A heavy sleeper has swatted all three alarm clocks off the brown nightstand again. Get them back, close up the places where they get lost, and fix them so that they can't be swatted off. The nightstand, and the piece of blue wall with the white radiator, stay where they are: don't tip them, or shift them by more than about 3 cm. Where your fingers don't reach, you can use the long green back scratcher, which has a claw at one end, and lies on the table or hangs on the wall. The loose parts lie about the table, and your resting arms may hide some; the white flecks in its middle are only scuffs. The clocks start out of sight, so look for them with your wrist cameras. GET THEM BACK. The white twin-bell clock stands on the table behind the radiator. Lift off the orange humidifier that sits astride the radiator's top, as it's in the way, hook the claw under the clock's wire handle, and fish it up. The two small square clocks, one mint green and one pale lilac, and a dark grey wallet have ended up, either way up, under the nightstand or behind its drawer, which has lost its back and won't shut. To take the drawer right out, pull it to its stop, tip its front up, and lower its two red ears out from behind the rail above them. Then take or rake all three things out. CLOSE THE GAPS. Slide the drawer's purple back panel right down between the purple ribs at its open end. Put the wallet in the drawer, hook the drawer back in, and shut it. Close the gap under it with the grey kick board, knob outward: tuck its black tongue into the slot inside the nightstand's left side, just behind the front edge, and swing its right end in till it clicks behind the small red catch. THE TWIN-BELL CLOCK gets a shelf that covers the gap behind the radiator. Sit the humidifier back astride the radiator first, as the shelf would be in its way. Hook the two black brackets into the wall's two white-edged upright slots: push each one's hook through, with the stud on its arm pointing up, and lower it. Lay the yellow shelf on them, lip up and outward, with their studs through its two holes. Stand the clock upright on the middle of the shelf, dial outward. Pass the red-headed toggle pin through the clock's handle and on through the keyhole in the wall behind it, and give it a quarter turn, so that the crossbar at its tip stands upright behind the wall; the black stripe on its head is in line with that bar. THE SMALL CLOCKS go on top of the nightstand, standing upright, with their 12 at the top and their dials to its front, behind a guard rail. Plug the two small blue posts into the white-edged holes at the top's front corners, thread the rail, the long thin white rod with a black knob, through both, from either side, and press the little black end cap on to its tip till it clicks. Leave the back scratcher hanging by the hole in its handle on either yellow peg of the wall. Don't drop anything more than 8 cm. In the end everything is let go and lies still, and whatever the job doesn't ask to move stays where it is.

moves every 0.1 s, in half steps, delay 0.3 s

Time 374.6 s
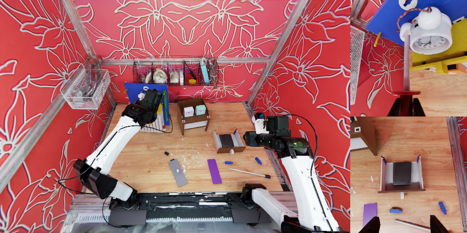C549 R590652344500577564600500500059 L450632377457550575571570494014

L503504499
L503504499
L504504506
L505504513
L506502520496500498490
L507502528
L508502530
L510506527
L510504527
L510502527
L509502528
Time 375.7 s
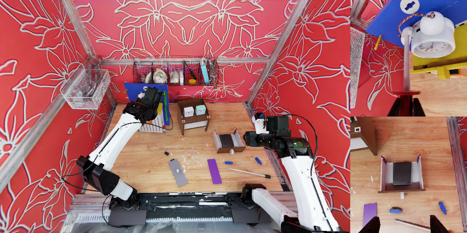C549 R590652344500577564600500500059 L450632380456551574571570494014

L511502529
L512502530
L512504532
L510504531
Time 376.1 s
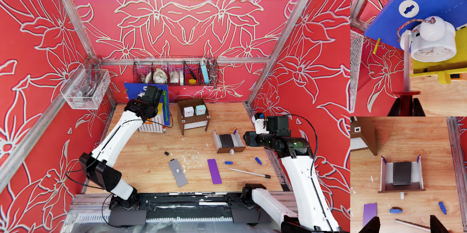C549 R590652344500577564600500500059 L450632383456551573571570494014

L510504531
L510502527
L510502525
L510502527
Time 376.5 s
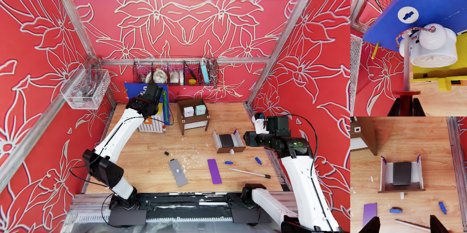C549 R590652344500577564600500500059 L451632386455551573571570494014

L510502525
L510504522
L510504516
L507502512
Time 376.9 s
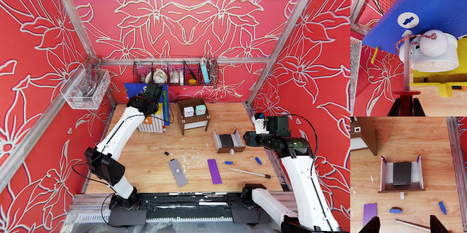C549 R590652344500577564600500500059 L451632389456551573571570494014

L507502512
L507502512
L508504511
L507504510
L505504504
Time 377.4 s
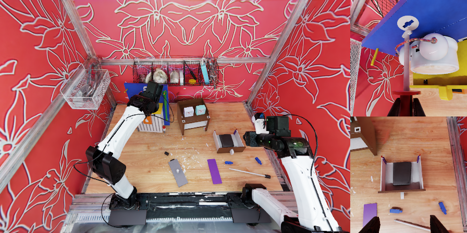C549 R590652344500577564600500500059 L451632390456551574571570493014

hold
hold
hold
hold
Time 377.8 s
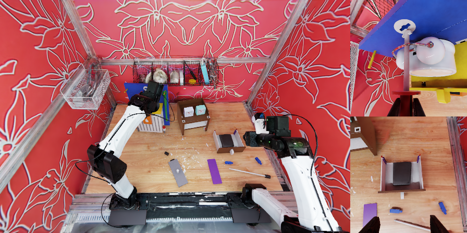C549 R590652344500577564600500500059 L452633391457552574571570492014

L499496502
L498494504502500501490
L499494502
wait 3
L499500502
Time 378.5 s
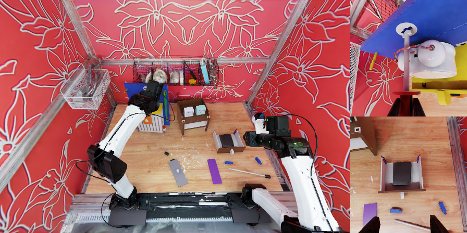C549 R590652344500577564600500500059 L452632392457552574571570493014

L499500506
L498500508
L500502509500498500490
L500502509
L500500509
L499500506
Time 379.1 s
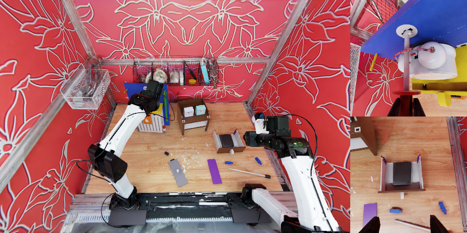C549 R590652344500577564600500500059 L452632392457551574571570493014

hold
hold
hold
hold
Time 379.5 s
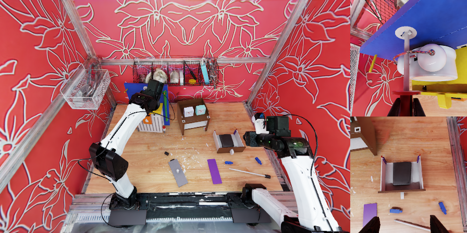C549 R590652344500577564600500500059 L452632393457552574571570493014

hold
hold
hold
hold
L502500501
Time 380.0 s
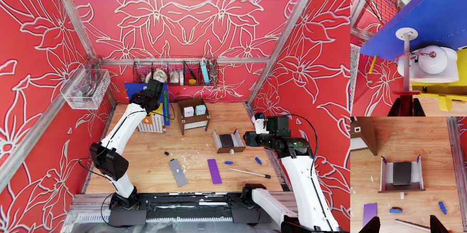C549 R590652344500577564600500500059 L452632394456551574571570493014

L502500505
L502500510
L501500512501498498490
L501500512
L502500510
L502500510
L502500510
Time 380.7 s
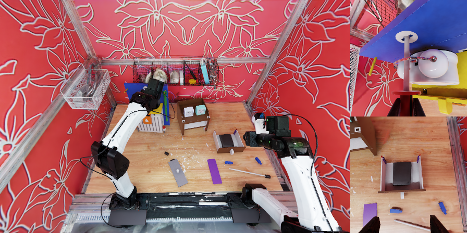C549 R590652344500577564600500500059 L452632395456551574571570494014

L504500511
L504500511500498500490
L503500508
hold
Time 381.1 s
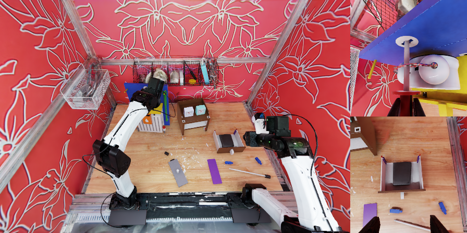C549 R590652344500577564600500500059 L453632397456551574571570494014

hold
hold
hold
hold
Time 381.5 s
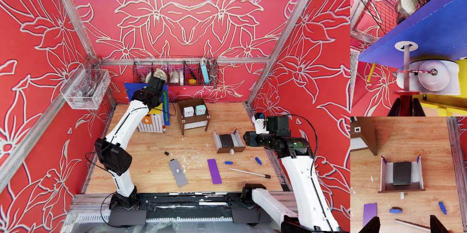C549 R590652344500577564600500500059 L453632399456551574572570495014

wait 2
L501500498499500488490
L501500498499500478490
L503502499498502466490
L503502499497502459490
L503502499498502457490
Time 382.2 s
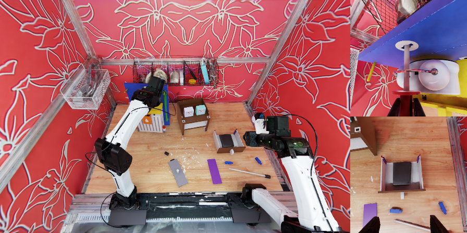C549 R590652344500577564600500500059 L453632398456552573573568495014

L503502499496502456490
L504502500496502456490
L504500500496502456490
L505500498496502456490
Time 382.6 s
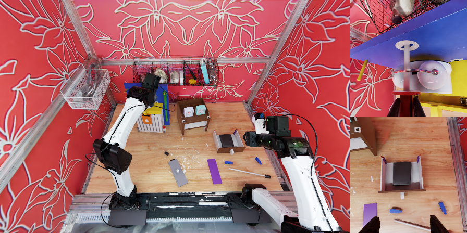C549 R590652344500577564600500500059 L453632398467560572584554494014

L505502498496502456490
L504500500496502456490
L504500500496502456490
L504500500496502456490
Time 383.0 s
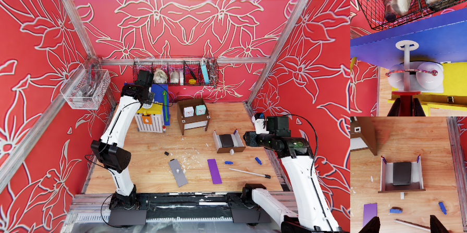C549 R590652344500577564600500500059 L453632398480568571593535493014

L504502500498502457490
L505500498497502459490
L506500496495502458490
L505500494496502456490
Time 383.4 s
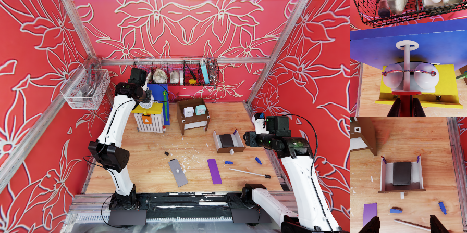C549 R590652344500577564600500500059 L453632398495572570599515492014

L505498494496504456490
L504498491496504456490
L504498491496504456490
L504498491496504456490
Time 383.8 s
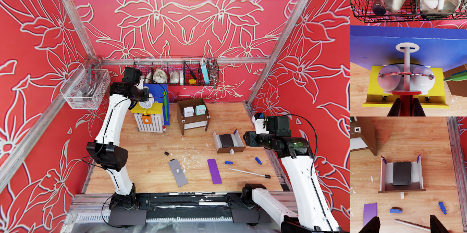C549 R590652344500577564600500500059 L454632399509572568600494493014

L504498491496502456490
L504498491495502458490
L504498491495502458490
L503498488495504458490
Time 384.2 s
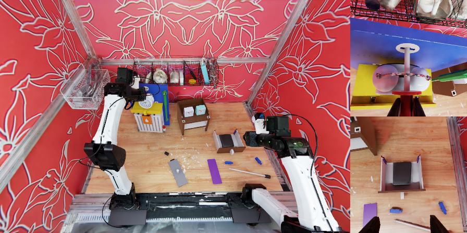C549 R590652344500577564600500500059 L454632399524570567596474493014

L503498488496504456490
L503498488496504456490
L503498488496504456490
L503498488496504456490
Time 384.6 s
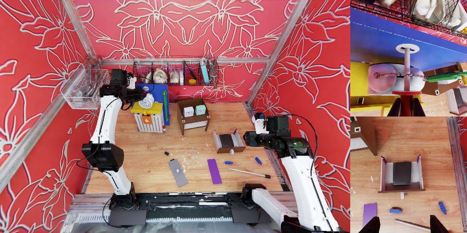C549 R590652344500577564600500500059 L454632399538565565589454494013

L503498488495502458490
L502498490497502470490
L501498489498502481490
L501498489498502490490
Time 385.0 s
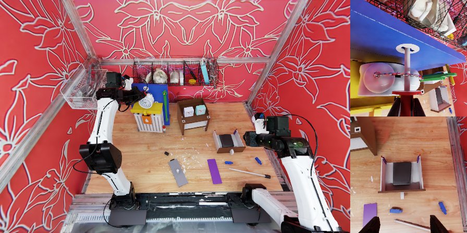C549 R590652344500577564600500500059 L454632399551557564577437494013

L499500488499502493490
L499500488
L499500488
L499500488
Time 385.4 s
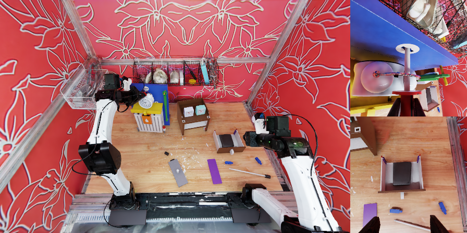C549 R590652344500577564600500500059 L454632399556553564571430496013

L500500491
L501500494
hold
hold
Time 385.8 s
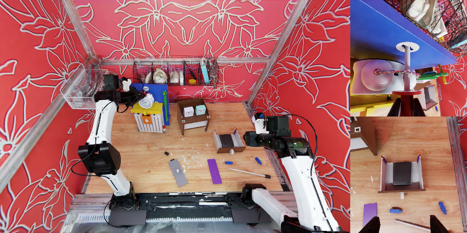C549 R590652344500577564600500500059 L454632399557552564570428495013

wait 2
L501500498499500502517
L500500500499500502517
L501500498500500500514
hold
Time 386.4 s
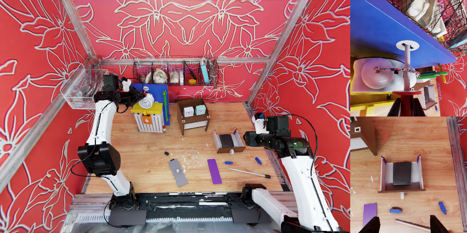C549 R590652344500577564600500500059 L454632398557552563570428495014

hold
hold
L486486487505496503500
L472474471508492502500
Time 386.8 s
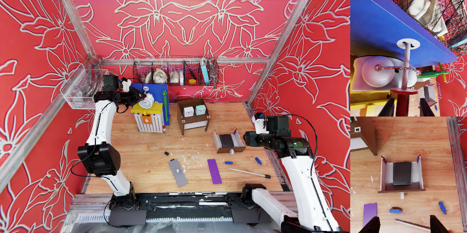C549 R590652344500577564600500500059 L454632398558552563569428496029

L462472449505490503500
L463474434502490501500
L486488423489492499510
L509504416479496497510
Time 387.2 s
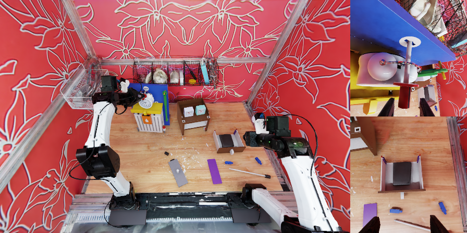C549 R590652344500577564600500500059 L451630395556551565570428497029

L517512431478498496506
L538534447469502495508
L556552460465504495507
L567560470461506495500
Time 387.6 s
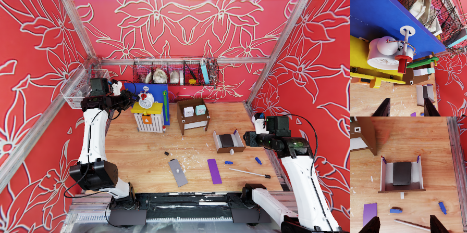C549 R590652344500577564600500500059 L448624383552551568570428500039

L571564471460506497506
L569560475461504497506
L572566479461506499500
L573572481459504503505
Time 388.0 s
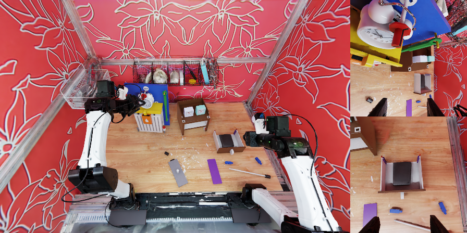C549 R590652344500577564600500500059 L456629376556559559569428507047

L572576483458504505505
L572578483457504506500
L547562489467500504500
L546562486470500508505
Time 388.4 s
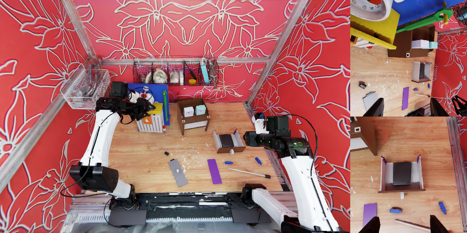C549 R590652344500577564600500500059 L469635372559566546569429514055

L553560481471500511505
L569568475467504513500
L553560481471502511500
L546562482472500513500
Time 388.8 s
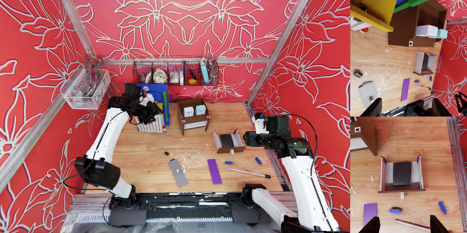C549 R590652344500577564600500500059 L478642369558573536571433520059

L550560477473500516500
L563566470472502518500
L551556475475502515500
L544552477477500516508
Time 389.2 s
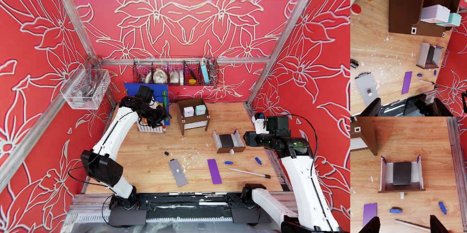C549 R590652344500577564600500500059 L487648365556579525575438524060

L549552472479500517508
L561556464480504519505
L552548469483504517500
L547548471484502519500
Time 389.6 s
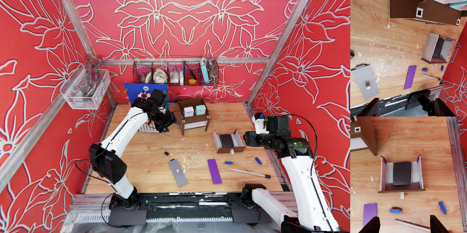C549 R590652344500577564600500500059 L496655361552584516579446527066

L548548469484500521500
L555554462484502524500
L544548468486502520500
L540548466487500523508
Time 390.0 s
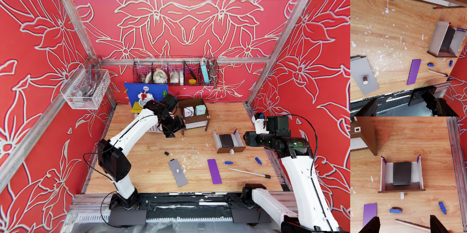C549 R590652344500577564600500500059 L505661355547588508584453527069

L542548462489498524508
L552554456488500525500
L538550461490500522500
L536550462492500523500
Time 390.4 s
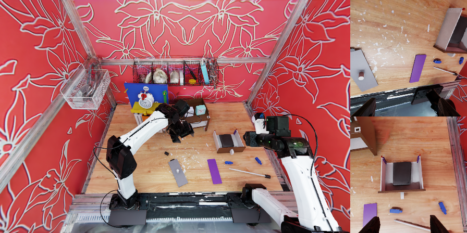C549 R590652344500577564600500500059 L512666350541591502588460525072

L537550460493500525500
L546556453494500528500
L537550458493500523500
L529554456495500524505
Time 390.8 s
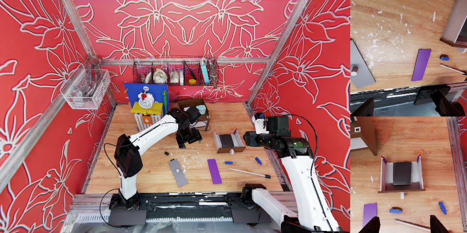C549 R590652344500577564600500500059 L521672343534594498592468524076

L530552455499500526505
L539558450500500529500
L531552457499500526500
L528554455499500526500
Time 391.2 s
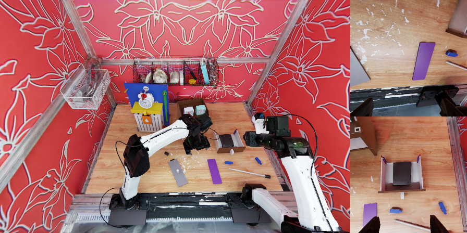C549 R590652344500577564600500500059 L529678336527596496594475521080

L528552455500502524500
L535558450502502525500
L526554455500504524500
L525560452502502525500
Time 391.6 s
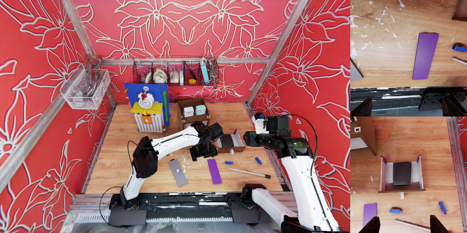C549 R590652344500577564600500500059 L536683329519598496597482518081

L524560454504500529500
L528564454506500529500
L516558461505500527500
L508556468502500523500
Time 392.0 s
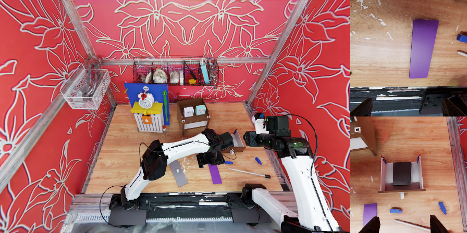C549 R590652344500577564600500500059 L543689321514599496598487514081

L507548481504498520500
L513544491503498517500
L511546490503500517500
L503546484502500519500
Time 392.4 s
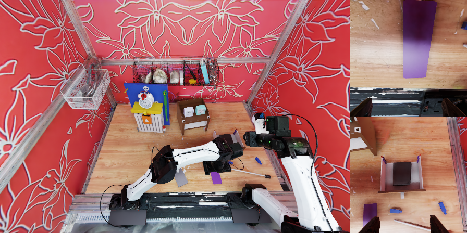C549 R590652344500577564600500500059 L550695315509600498599492511081

L497542483502500519500
L494538484501500516500
L493536488501500516500
L494538489501500516500
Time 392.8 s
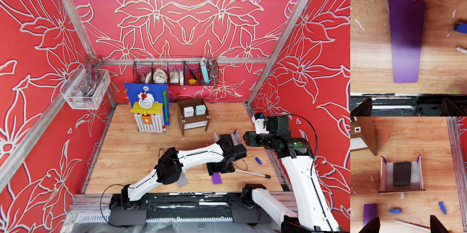C549 R590652344500577564600500500059 L555698315509600499599492511081

L497540488501500516500
L493540488500500518500
L484536488500500518500
L481532489500500518500
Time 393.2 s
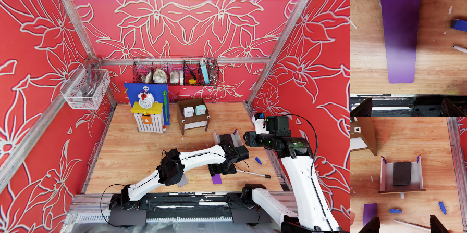C549 R590652344500577564600500500059 L557699315509600499599491511081

L478528490500500518500
L478528490500500518500
L480530491501500516500
L480528491501500516500
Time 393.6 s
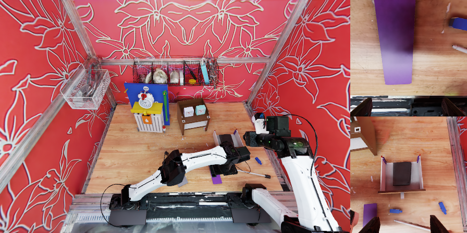C549 R590652344500577564600500500059 L558701314509600499599491511081

L486520493501498512500
L490510498501498507500
hold
L501494503
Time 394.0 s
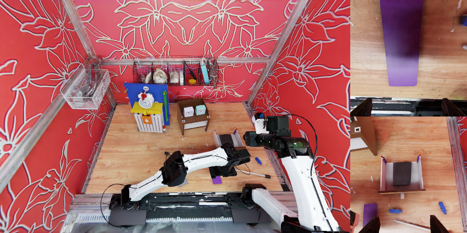C549 R590652344500577564600500500059 L557703313503600500599497510081

L504494502
L504494502
L504494502
L504494502
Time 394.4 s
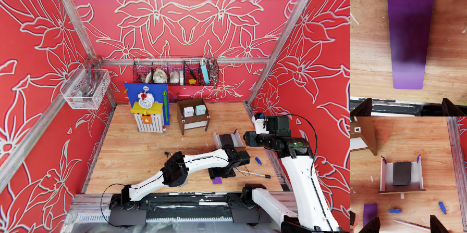C549 R590652344500577564600500500059 L555705313500600500599500511081

L504494502
L502496501
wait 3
L505520503500502496500
L509536504
L511544505501502494500
L519530507501504489500
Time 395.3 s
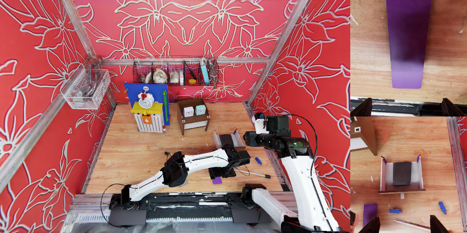C549 R590652344500577564600500500059 L556705313500600500599500511081

L519524507501504487500
L516512503502504490500
L513506501502504492500
L509498500501504494500
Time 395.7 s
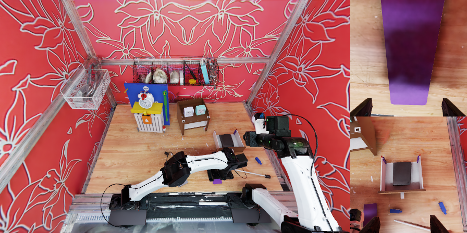C549 R590652344500577564600500500059 L555713313499600500599501511081

L503502499
L497506496498504499500
L497504496
L500500496
